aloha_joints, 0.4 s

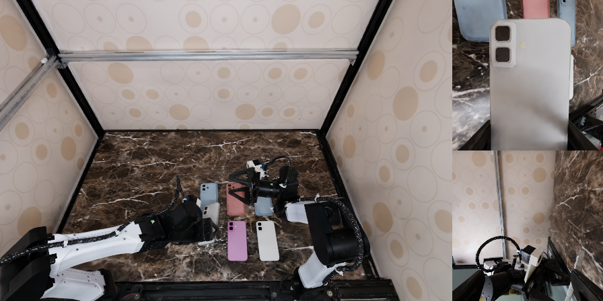R joints 10 93 32 58 -70 88, 301 -89 200, 16 99 -2, -2 -1 -100, 94. L joints -59 78 44 -18 1 -62, 173 -2 112, 29 -54 -79, -6 -83 55, 71. Camera -130 -54 900, 64 -2 -77, -1 -100 1
[-1.036, 1.368, 0.775, -0.316, 0.019, -1.086, 0.75, 0.179, 1.625, 0.553, 1.019, -1.224, 1.536, 0.99]

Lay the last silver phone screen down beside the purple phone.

[-1.228, 1.644, 0.995, -0.672, -0.296, -1.226, 0.55, 0.179, 1.624, 0.553, 1.019, -1.224, 1.536, 0.99]
